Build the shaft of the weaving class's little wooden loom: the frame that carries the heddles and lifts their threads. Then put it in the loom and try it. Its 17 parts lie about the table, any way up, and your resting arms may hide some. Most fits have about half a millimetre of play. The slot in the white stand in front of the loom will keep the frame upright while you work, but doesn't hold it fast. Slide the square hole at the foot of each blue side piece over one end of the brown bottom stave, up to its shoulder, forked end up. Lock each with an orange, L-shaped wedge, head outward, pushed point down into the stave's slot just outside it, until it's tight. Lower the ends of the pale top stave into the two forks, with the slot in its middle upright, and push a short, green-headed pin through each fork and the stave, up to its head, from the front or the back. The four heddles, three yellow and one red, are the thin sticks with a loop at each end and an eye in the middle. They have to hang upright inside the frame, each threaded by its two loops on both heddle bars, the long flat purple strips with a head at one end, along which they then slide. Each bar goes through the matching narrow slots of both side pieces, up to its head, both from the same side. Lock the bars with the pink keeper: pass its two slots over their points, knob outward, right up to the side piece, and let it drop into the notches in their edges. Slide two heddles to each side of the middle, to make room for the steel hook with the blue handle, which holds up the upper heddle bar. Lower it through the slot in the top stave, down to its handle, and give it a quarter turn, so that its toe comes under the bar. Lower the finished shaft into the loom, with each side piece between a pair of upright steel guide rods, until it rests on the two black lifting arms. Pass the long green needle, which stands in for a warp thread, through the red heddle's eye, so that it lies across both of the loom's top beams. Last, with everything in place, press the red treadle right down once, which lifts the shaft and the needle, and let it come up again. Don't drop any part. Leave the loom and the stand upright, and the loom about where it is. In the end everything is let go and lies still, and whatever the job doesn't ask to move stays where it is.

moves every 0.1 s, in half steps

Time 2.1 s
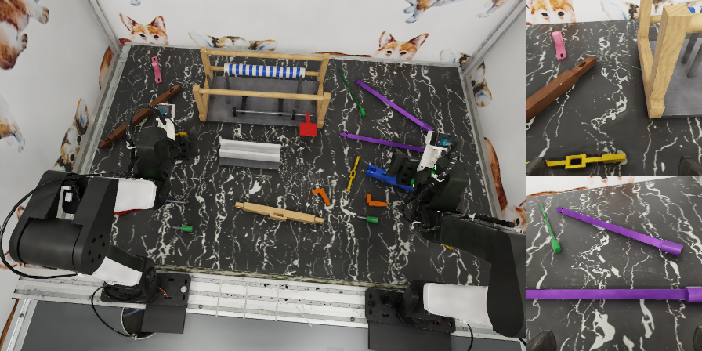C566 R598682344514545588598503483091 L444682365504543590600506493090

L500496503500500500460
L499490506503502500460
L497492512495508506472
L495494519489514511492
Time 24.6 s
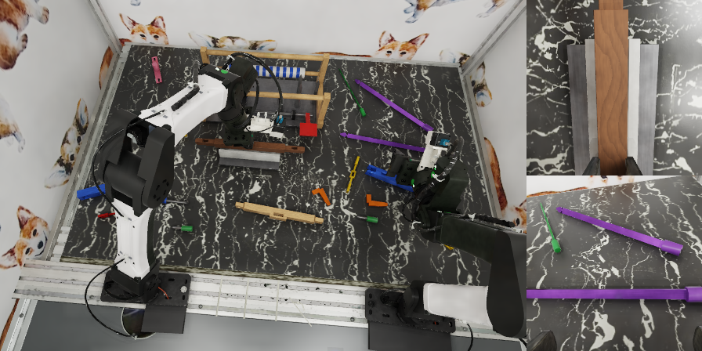C566 R598682344514545588598504483091 L493687354527596496489499401017

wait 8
L500504497
L502508499
L502512499
L504514502
L504516502
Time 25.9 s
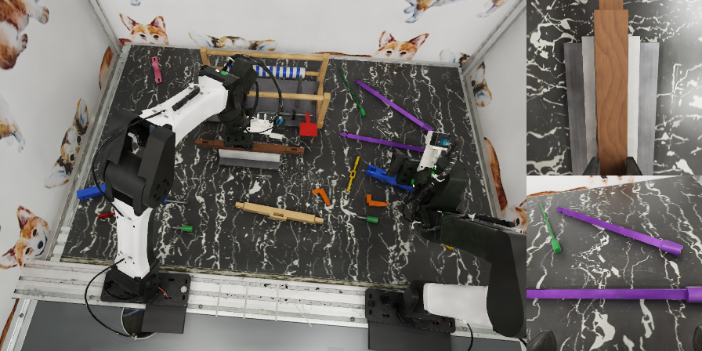C566 R598682344514545588598504483091 L493688354527596496489499401017

L504518499
L503514498
L503508498
L504502499
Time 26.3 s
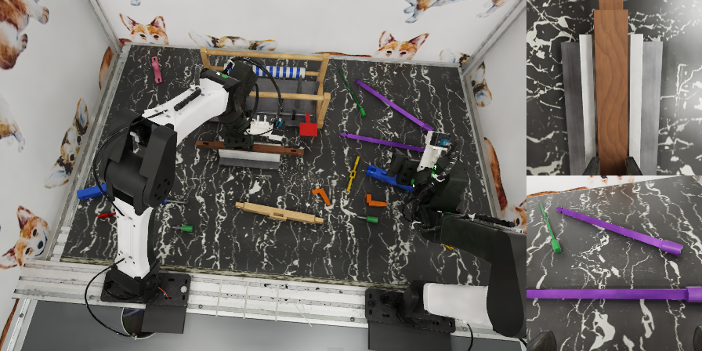C566 R598682344514545588598504483091 L493690354527596496489499401017

hold
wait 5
R498498501500500500460
R496496505499498498460
R493502508492494493475 L500500500500500503530
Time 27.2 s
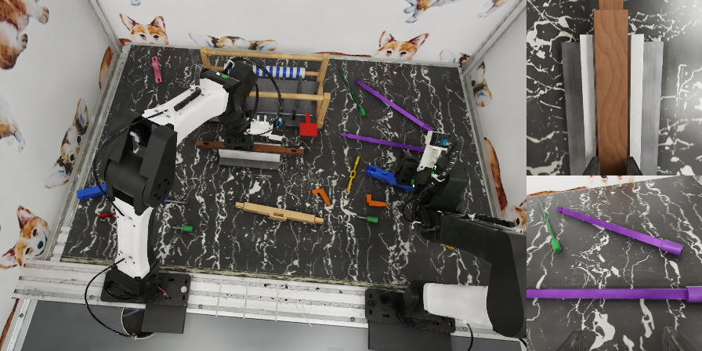C566 R598682344514545588598503483050 L493690354527596497490499401020

R492508509483490488500 L500500500501500502530
R488506514477486483500 L498482507503500498524
R484508515471482479500 L497466515508500497500
R480510510464478477500 L493456513508500497500
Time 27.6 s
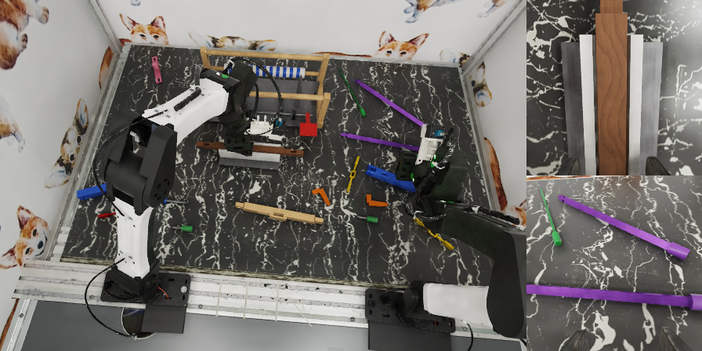C566 R597682347512552585599496489048 L493690354527596496490499401046

R480514503458476475500 L494446512508500497500
R479514493455474474500 L484430512508500497500
R478514484452472474500 L475418510507500499500
R480514475453472476500 L448428508508498504500
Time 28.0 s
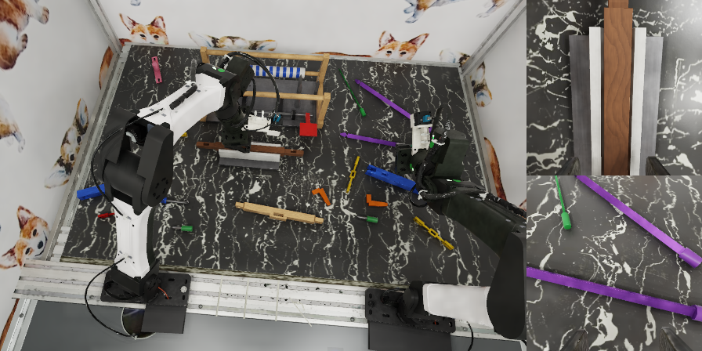C566 R594681349508564576599484503048 L491686355526596496492498400046

R481512469454472477500 L425440505510498510500
R484510469461476479500 L418456503510496513500
R483510465462476481500 L407470501509496518500
R483508465461476482500 L402476500509494521500
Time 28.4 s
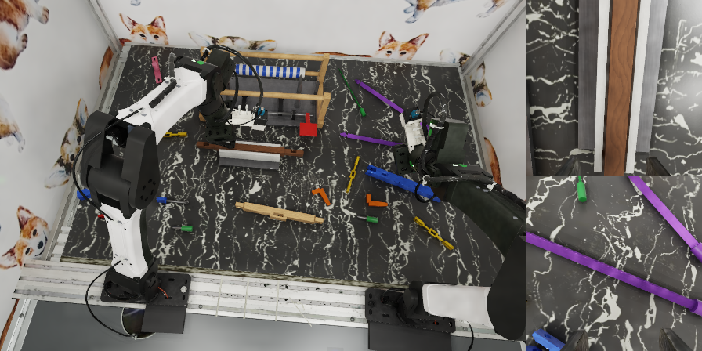C566 R592680347506575565596477517048 L480683356523597498497499400046

R487506467465478484500 L408476503510496520500
R489502466465476484500 L404474501512494521500
R488504461464476483500 L403474499512494521500
R488504461465476484500 L408476498512496521500
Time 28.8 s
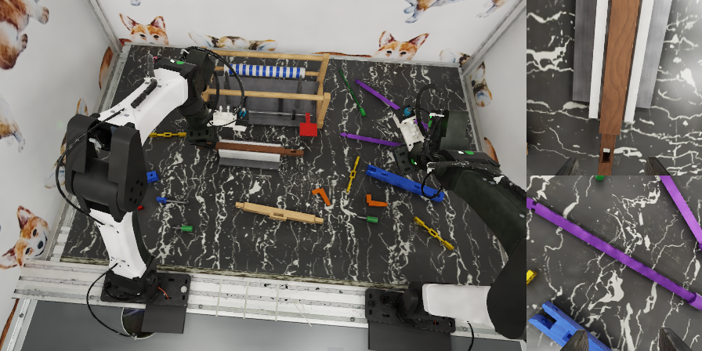C566 R590678344505583556592474530048 L467683355515599500503500400046

R489502460465476484500 L404476496512494521500
R492500458462474484500 L401478496511494524500
R494502459465476484500 L408476496512494521500
R495502458465474484500 L407478494511494524500
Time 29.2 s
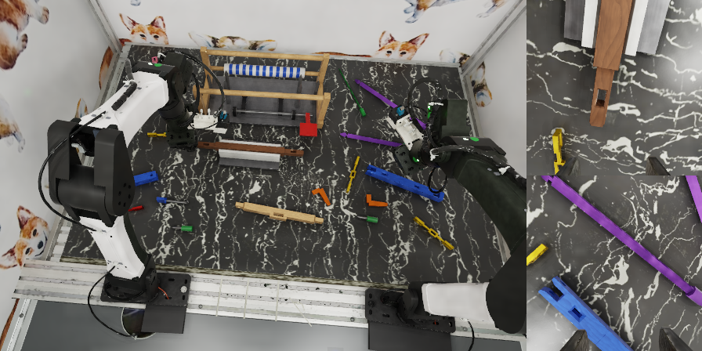C566 R590676341505589546586473543048 L453683354507600501509501400046

R496504455465474484500 L405480488510496523500
R497502457465474484500 L405480485508496524500
R498502458465474484500 L403480479507494525500
R501502459463474485500 L403480476507494525500
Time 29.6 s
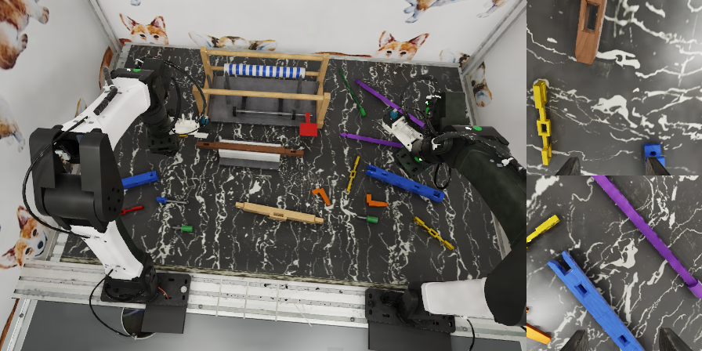C566 R589676338507593535579473555048 L440684350498600501515501401046

R502504458463474485500 L407480471505494526500
R505508461463474485500 L406480467504494525500
R507510459464474483500 L406482464502494526500
R506510462464474483500 L408482463502494526500
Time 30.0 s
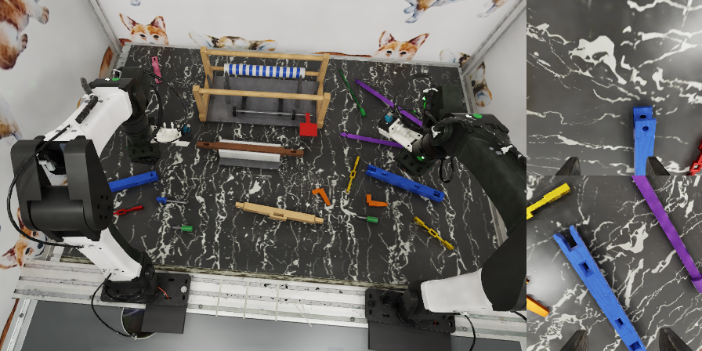C566 R590676335510597524571476566048 L427685344490599499521501402046

R511514466464472483500 L410486456498494527500
R517516469462474484500 L413488453498496527500
R521518471465474484500 L418490453497496525500
R525522470462474484500 L431500457496498521500
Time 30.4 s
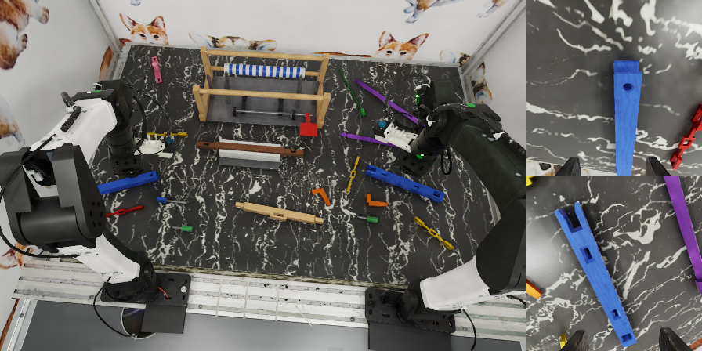C566 R592678334515598513561481577048 L416687336482598494527499404046

R529524469459474483500 L446508466496498518500
R526520472463476485500 L462506477498500514500
R526522472462474487500 L473496488501502512500
R525520470463474488500 L479486499503504510500
